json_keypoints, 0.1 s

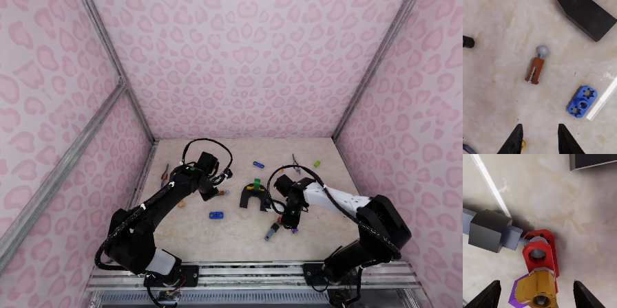R 199 -174 47, -5 -1 -100, 93 -38 -4, 68. L 296 160 138, 32 -15 -94, -85 -48 -21, 35. Camera -133 67 872, 66 0 -75, -1 -100 -1
{"right": {"points": [204.7, -173.3, 166.6, 158.7, -157.5, 48.4, 239.8, -190.5, 44.9]}, "left": {"points": [258.4, 177.7, 250.0, 273.1, 146.3, 131.9, 319.8, 172.8, 143.4]}}

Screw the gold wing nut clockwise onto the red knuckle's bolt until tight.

{"right": {"points": [206.2, -170.6, 171.9, 159.8, -177.8, 53.0, 246.5, -163.2, 50.8]}, "left": {"points": [258.3, 177.5, 249.9, 273.0, 146.2, 131.8, 319.9, 172.9, 143.5]}}
